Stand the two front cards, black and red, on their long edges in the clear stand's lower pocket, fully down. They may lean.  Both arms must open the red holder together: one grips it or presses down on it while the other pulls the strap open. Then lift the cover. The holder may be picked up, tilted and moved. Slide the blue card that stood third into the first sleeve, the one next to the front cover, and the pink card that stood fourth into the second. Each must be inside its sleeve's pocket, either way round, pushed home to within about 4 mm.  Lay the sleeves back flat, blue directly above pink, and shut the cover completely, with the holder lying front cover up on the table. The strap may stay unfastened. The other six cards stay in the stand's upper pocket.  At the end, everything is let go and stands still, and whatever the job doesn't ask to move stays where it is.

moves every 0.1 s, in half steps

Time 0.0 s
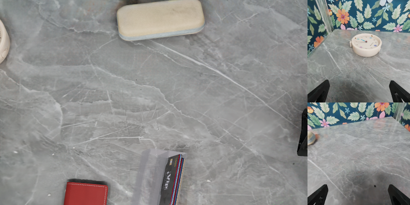C570 R578671309498543590599512496095 L414667303485528595599501516095

R475492487496488496490 L508488502492508494481
R447482473494476492490 L516476507483516487481
R442476469495472490494 L519466511483520485490
R430474464493466488489 L521458515481522483481
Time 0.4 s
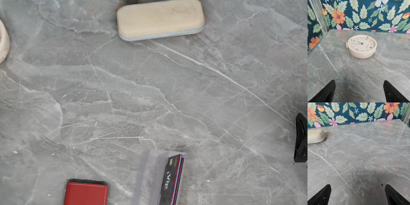C570 R572668306491544590599509506083 L416661304491532594599497510072

R430486458487466485489 L526482507469526480481
R436490462485468485494 L526496501467526480490
R434480464487468485489 L528488500467526480481
R430474466489466485489 L532484498467528478481
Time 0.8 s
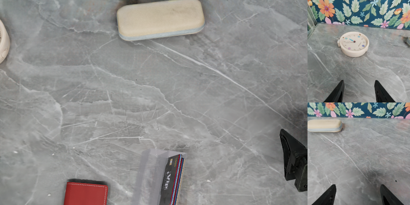C570 R561666300478550584597504523067 L418658306505545589599489500044

R436476468491468487494 L530480498471526480490
R436476464491468485490 L530474498473528480480
R434476462489466485490 L532476494471530478481
R438474466491468487494 L530478496475528481490
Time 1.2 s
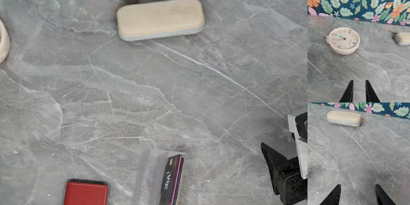C570 R550663294467556576592500540055 L421653308519554582597479491021

R436474466493468486489 L532486496471530480485
R432478462491466485489 L534498494467530478485
R438482464493470488494 L530498494471528480494
R438482466493468488492 L529496492473528480496
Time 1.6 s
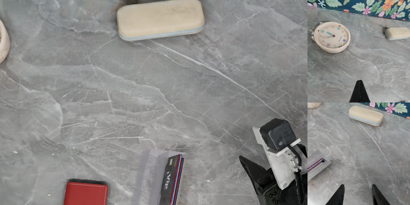C570 R539661289458561567583497555042 L424651309533562572594469484001

R434488462493466486492 L531498490473528480500
R440490469493470488500 L527496491477526483500
R436492466493468488500 L529500492475526481500
R434496464493468486500 L531500490473528476500
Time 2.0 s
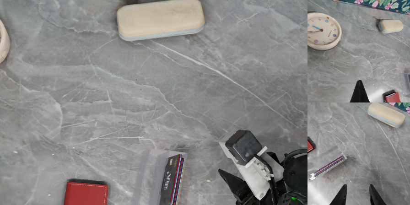C570 R529660283451567556572495569036 L427651310544567560589460478000

R446494471495472488500 L527500491479524481500
R442496469495470490500 L529504488477526479500
R438500468493468488500 L531506486475528477500
R444500471495472490500 L527500491479524479500
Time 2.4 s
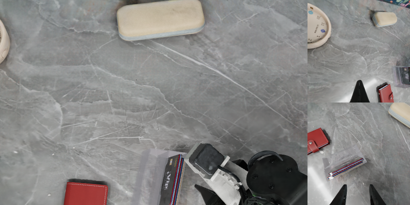C570 R519662278448573545560494580036 L430653312555569548584452474000

R438502466495468490500 L527506487477524477500
R436506464493468490500 L531508484473526476500
R442504469494470492500 L527502487479522479500
R438506466492468492500 L531506486475524477500
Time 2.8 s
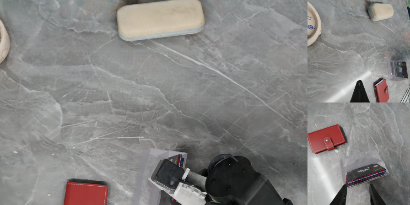C570 R510664273446577534547494588036 L431655313563569535578444472000

R436508462493466490500 L535506480474526472500
R442506469494470492500 L533500484477524475500
R440508465492470492500 L533504480475524475500
R446508465492470492500 L533500476473522474500
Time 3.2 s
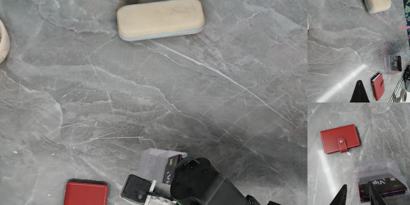C570 R501667268446581523533496594036 L432658314570568523571436471000

R442508467492470492500 L533496482475522475500
R461504474494478494500 L533494478479516477500
R471504476494480494500 L532490474483512481500
R475502477494482494500 L528484474489508483500
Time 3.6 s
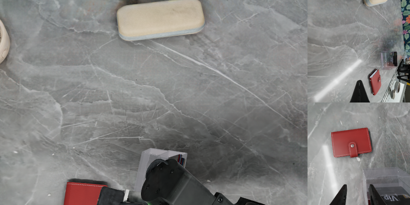C570 R495668265446583515523497597036 L434659314574566514566431471000

R469502478494482496500 L523482483493506486500
R471502478494484496500 L521484485493504486500
R477502479496486496500 L519486487493502486500
R481500481496486496500 L517490489493502488500
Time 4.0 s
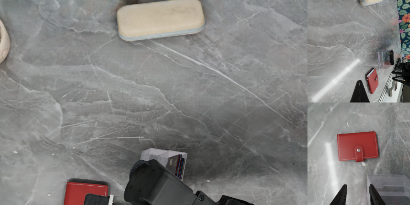C570 R491669263447584511517498599036 L435658313577563512563429470000

R481500481496486496500 L513494491494502492500
R481502483494488496500 L506498494494502496500
R483502483494488496500 L502498496
R489500485496490496500
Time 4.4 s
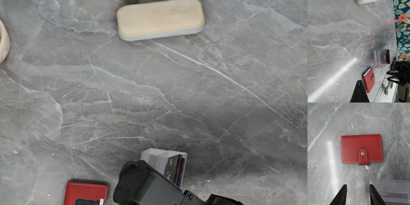C570 R488670262448585507513499599036 L437657312579561510561426472000

R495498488496494498500
R497496490498494498500
R497496490
R497496490
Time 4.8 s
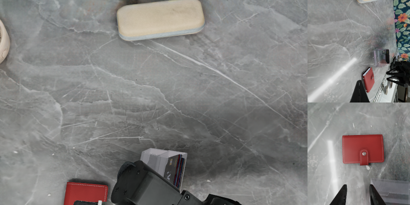C570 R488670261448585507511499599036 L437657312579561510561426472000

R496496492
R498498496
R500502498
hold
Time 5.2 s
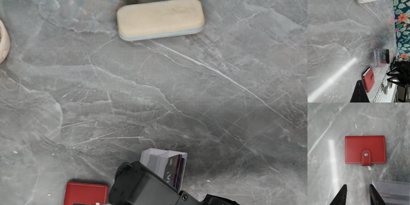C570 R488670261449586505510500600036 L437657312579561510561426472000

hold
hold
hold
R475514511500500502500
R453530519500498504500
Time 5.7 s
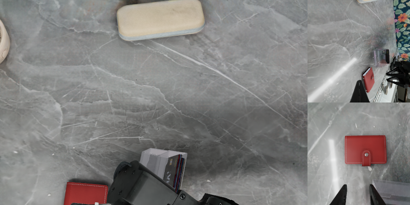C570 R487671261449586504509500600036 L437657312579561510561426472000

R455528519
R451524521502498508500
R451512521503498510500
R442510525505498512500
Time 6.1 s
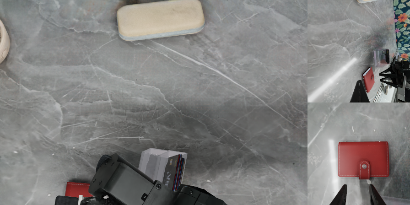C570 R480677264449586503508502600036 L437657312579561510561426472000

R457508518503500510500
R467510512504500508500
R473508513504500508500
R471508512504500508500
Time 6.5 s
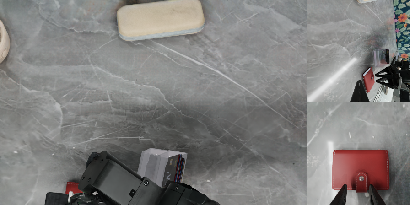C570 R476680265448585503508501600036 L437657312579561510561426472000

R473510511504500506500
R479504509502500506500
R484504507502500506500
R488504507502500506500
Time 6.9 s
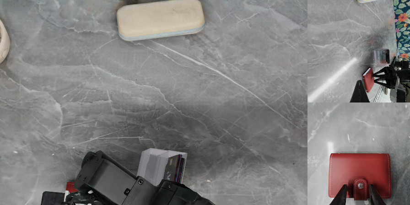C570 R474682266447585503507501600036 L437657312579561509561426472000

R490510507504500506500
R492512506
R494510506
R498510504
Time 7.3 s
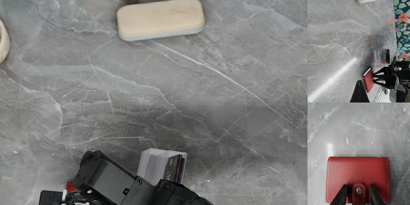C570 R473683266446584504507500600036 L436657312579561510561426472000

R500510500
R502510500
R504510500
R504510498
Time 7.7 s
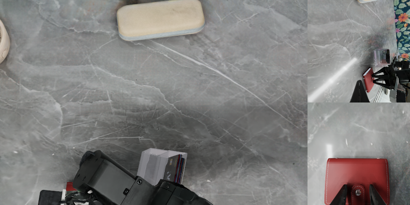C570 R473683267445583504507500600036 L436657312579561510561426472000

R506510498
R504506500
hold
hold
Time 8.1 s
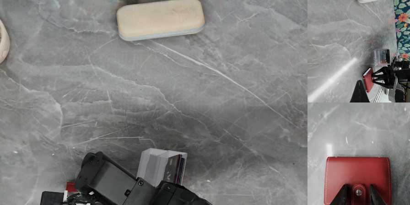C570 R473684266445583504507500600036 L436657312579561510561426472000

hold
R502500500500502498494
R502500500500502498494
R502500500498502498488
R502500500500500498488
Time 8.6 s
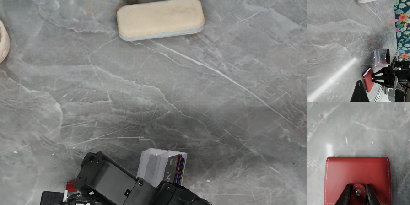C570 R473684267445583504507500600024 L436657312579561510561426472000

R502500500500500498488
R502500500500500498489
R502500500498500498494
R502500500498500498494
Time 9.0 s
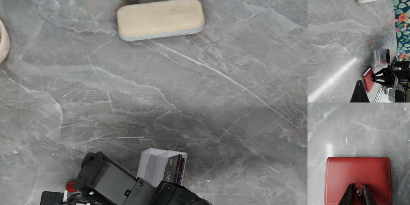C570 R473684267445583504507500600020 L436657312579561510561426472000

R502500500500500498494
R502500500500500498504
hold
hold
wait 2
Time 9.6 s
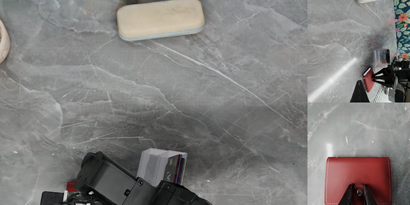C570 R473684266446584504507500600020 L436657312579561510561426472000

hold
hold
R501486526500502500500 L524510501494500500500
R503474552 L546520501488500501500
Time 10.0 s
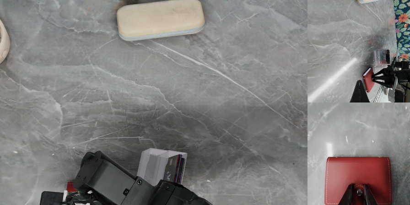C570 R473683267447585503507500600020 L437657312578561510561426472000

R504474578500504502500 L560526501482500501500
R505478596500504506500 L564532498478500501500
R503486586500500506500 L552534495478498501500
R500490578500496506500 L544538495478496503500
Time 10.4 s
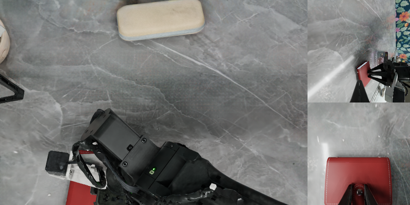C570 R476682282449586506512500599020 L447660313578562504561424477000

R496488576500496508500 L544538495478496503500
R494484572501496510500 L544536495480496503500
R496482574501496510500 L546536495480498503500
R498482570502496508500 L542534494480498503500
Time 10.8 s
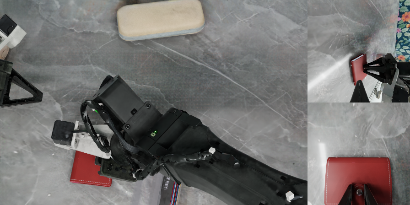C570 R476683294449586507513500599020 L454663314578563500562423483000

R494482562502496508500 L536530494482498501500
R495484552500496508500 L530524496484498501500
R494486532500496508500 L520516497490498501500
R493490522499496510500 L520514499492498502500
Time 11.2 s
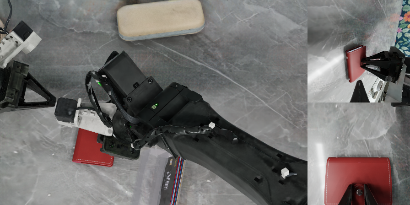C570 R477683301449586507514500599020 L458666313577563496562423489000

R493494516499496510500 L522514501492500502500
R491494518501496510500 L524514499492500502500
R489494519501496510500 L524516499492500502500
R491496520501496510500 L522514497492500502500
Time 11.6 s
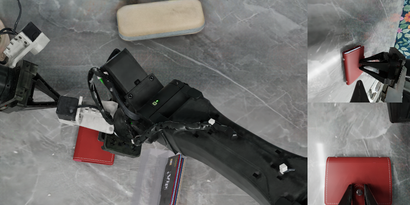C570 R477683302449586506512501599020 L462668313577563494563423492000

R491500520502498508500 L520512499492500502500
R493502520502498508500 L520514499492500502500
R495502518502500508500 L516510499494500502500
R495500516502500506500 L510508499
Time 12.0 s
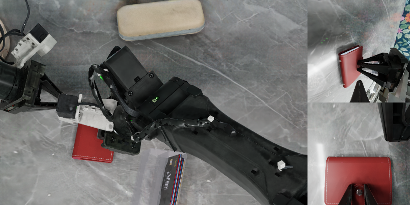C570 R477684303448585505512501599020 L464669313577563492563422494000

R495500514502500506500 L506506498
R495500514502500506500 L504506500
R497500514502500506500 L504506498
R497500514502500506500 L504506498
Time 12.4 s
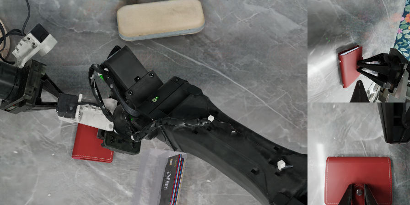C570 R477683303448585505512501599020 L464669313577563492563423495000

R495500514502500506500 L504504498
R497502512 L504504498
R497502510
R498502506
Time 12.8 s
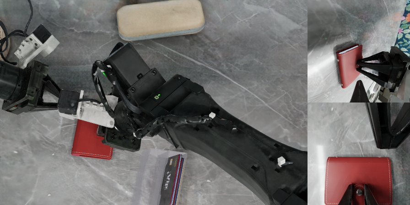C570 R476684305446584506512501599020 L465670313577564491563423495000

hold
hold
hold
hold
L518524503498502494500
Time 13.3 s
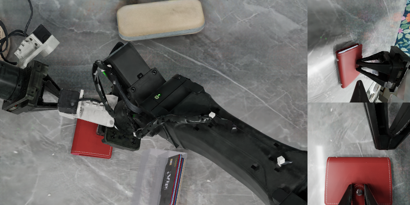C570 R476684305445583506512501599020 L465670313577564491563423495000

L538546506499504488500
L536542504499502488500
L542544504497502484500
L542536504499502480500
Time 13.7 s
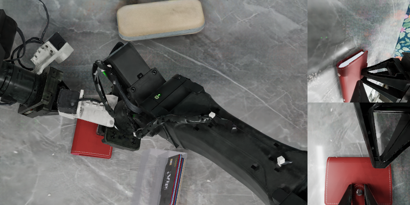C570 R476684305445583506512501599020 L470678314578562489561421494000

L536528508499500480500
L524524503499500484500
L512514501499500488500
L502514500499500490500
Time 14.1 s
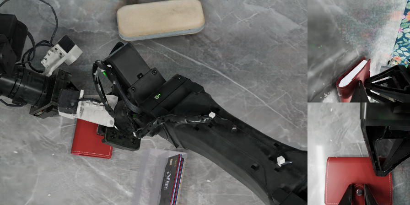C570 R476684305445583506512501599020 L473682315581558488558418494000

L496520498498500492500
L490526497498500494500
L486534497
L488534497
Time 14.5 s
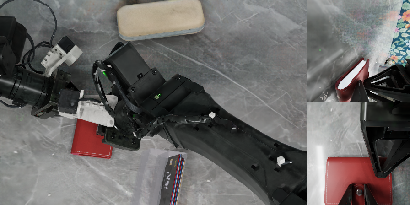C570 R476684305445583506512501599020 L473682315583554488554416494000

L490532495
L490532495
L490532495
L490532495
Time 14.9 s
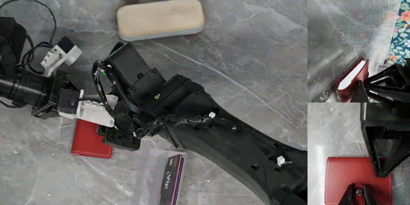C570 R476684305445583506512501599020 L473682315584553488553415494000

R504494498 L488532495
R504488498 L490532495
R504486498 L490532493498500508500
R506482498 L490532493498500508500
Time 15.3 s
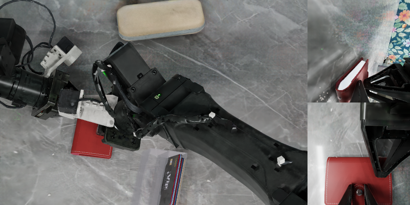C570 R476684305445583506512501599020 L473682315585552488551414494000

R508476498 L490532495499500510500
R508474498 L490532495499502510500
R508474498 L490532495497502510500
R508474498 L490530495497500510500
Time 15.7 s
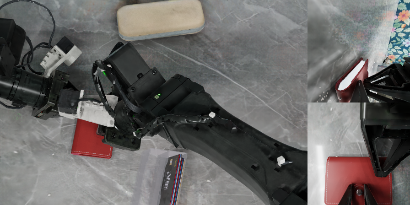C570 R476684305446584506512501599020 L473682315585551489551414494000

R506474498 L490530495497500510500
R506474498 L488530495497500510500
R504474498 L488530495497500510500
R504474498 L488530495497500510500
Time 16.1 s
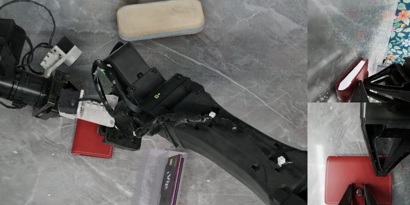C570 R476684305446584506512501599020 L473682315586551488550414494000

R504476498 L490530493499502510500
R502476498 L490528493499502512500
R502476498 L490530493499502512500
R500476500 L490530493499502512500
R500476500 L488530495499500512500
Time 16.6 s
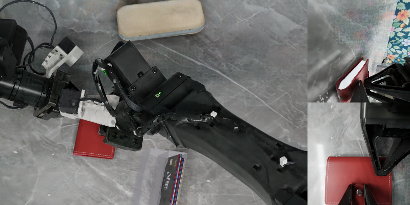C570 R477683305447585505512501599020 L474682315586550488550413494000

R498480500 L486530495499500512500
R496484502 L484530497499500512500
R494492502 L486530495499500514500
R494498502 L488532495499502514500
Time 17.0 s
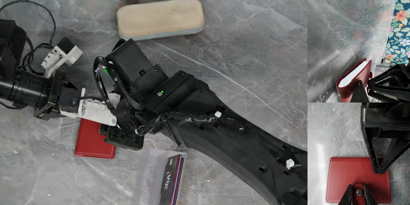C570 R478681305447585506512501599020 L474682315587549488548413495000

R494498502 L488532495499502516500
R494498502 L488532495499502516500
R494500502 L486532495499502516500
R494498502 L486532497499502516500
R494500502 L486532497499502516500
R494500502 L486532495499502516500
R494498502 L486532495499502516500
R496500502 L486532495499502516500
R496498502 L488532495499502516500
R496500502 L488532495499502516500
R496500502 L486532495499502516500
R496500502 L486532497499502516500
L486532497499502516500
L486532495499502516500
L486532495499502516500
L486532495499502516500
R498500502502500500520 L488532495499502516500
